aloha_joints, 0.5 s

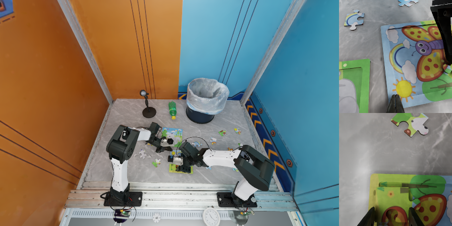R joints 53 96 43 -11 -18 -30, 170 7 23, 1 53 -85, 100 -5 -2, 39. L joints -22 116 60 -22 53 76, 283 49 19, -18 -79 -59, -97 23 0, 0. Camera -122 48 897, 64 1 -77, 1 -100 -1
[-0.376, 2.026, 1.045, -0.391, 0.926, 1.333, 0.00, 0.919, 1.670, 0.759, -0.184, -0.321, -0.518, 0.42]

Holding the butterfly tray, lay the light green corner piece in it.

[-0.373, 2.053, 1.045, -0.408, 0.903, 1.343, 0.00, 0.916, 1.667, 0.769, -0.186, -0.317, -0.513, 0.38]
